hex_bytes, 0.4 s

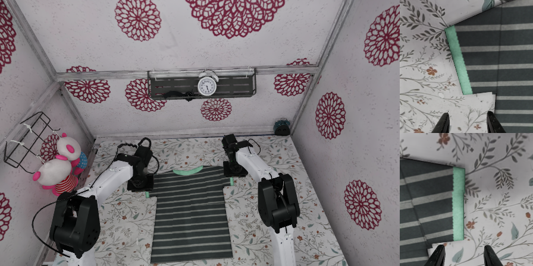R 143 831 514, 6 98 16, 100 -6 -1, 40. L -258 819 442, -4 99 14, 100 3 9, 40. Camera 887, -1 72 69, 100 2 0

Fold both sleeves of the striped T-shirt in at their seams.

8278048068037F783190A8AC7E582C7E377C6E38FE
